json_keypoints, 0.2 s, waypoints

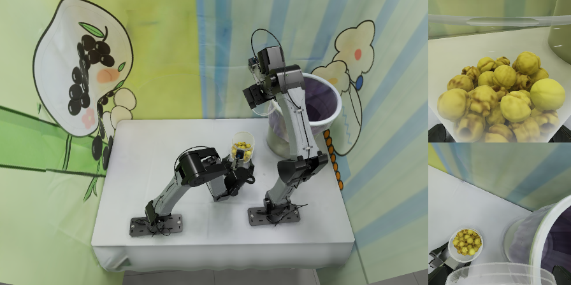R 313 -188 366, 57 0 -82, 30 -93 21, 91. L 261 -131 17, 91 -32 -27, -34 -94 0, 92. Camera -336 36 1052, 56 -5 -83, -9 -100 0
{"right": {"points": [245.1, -187.5, 465.0, 296.9, -136.1, 354.9, 329.7, -239.4, 377.8]}, "left": {"points": [152.7, -91.9, 50.2, 242.5, -183.5, 17.1, 280.3, -77.9, 17.4]}}

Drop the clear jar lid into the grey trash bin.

{"right": {"points": [230.4, -250.6, 489.4, 318.3, -219.4, 399.9, 311.3, -314.3, 411.2]}, "left": {"points": [148.5, -93.7, 56.9, 235.6, -188.0, 24.1, 276.0, -83.3, 22.3]}}
